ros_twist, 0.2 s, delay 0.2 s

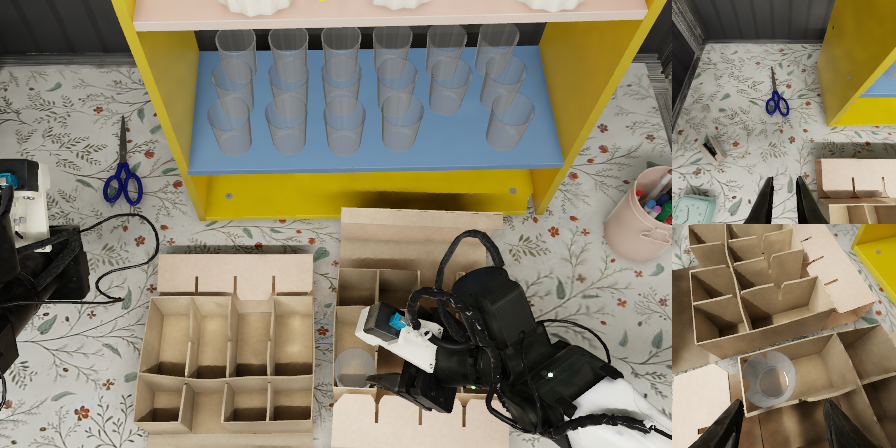R 217 -67 103, 22 72 -65, 96 -30 0, 57. L 332 296 204, 78 -1 -63, -1 -100 0, 15. Camera 2 -8 869, 46 0 -89, -1 -100 0

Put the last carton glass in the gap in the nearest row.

right_twist: {linear: {x: 0.043, y: 0.041, z: -0.012}, angular: {x: 0.04, y: -0.04, z: -0.08}}
right_gripper: {position: 0.017}
left_twist: {linear: {x: 0.000, y: 0.000, z: 0.000}, angular: {x: 0.00, y: 0.00, z: 0.00}}
left_gripper: {position: 0.014}
